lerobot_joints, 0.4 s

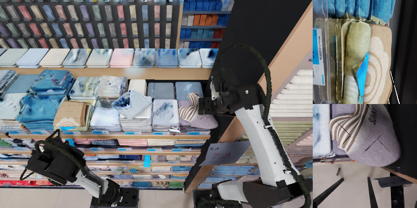R joints 15 78 99 -83 8 14, 281 -179 551, 48 -2 -88, -2 -100 1, 93. L joints 73 102 27 59 59 -78, 241 523 356, 96 22 -14, 13 6 99, 92. Camera -122 37 1072, 63 2 -77, 3 -100 0
{"right_j1.pos": 14.9, "right_j2.pos": 77.9, "right_j3.pos": 99.0, "right_j4.pos": -83.3, "right_j5.pos": 8.1, "right_j6.pos": 14.3, "right_grip.pos": 100, "left_j1.pos": 72.5, "left_j2.pos": 101.8, "left_j3.pos": 26.8, "left_j4.pos": 59.3, "left_j5.pos": 58.7, "left_j6.pos": -78.4, "left_grip.pos": 99}

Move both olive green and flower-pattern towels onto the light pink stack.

{"right_j1.pos": 14.9, "right_j2.pos": 77.9, "right_j3.pos": 99.0, "right_j4.pos": -83.3, "right_j5.pos": 8.1, "right_j6.pos": 14.3, "right_grip.pos": 100, "left_j1.pos": 72.5, "left_j2.pos": 103.4, "left_j3.pos": 27.2, "left_j4.pos": 63.7, "left_j5.pos": 59.5, "left_j6.pos": -80.5, "left_grip.pos": 100}
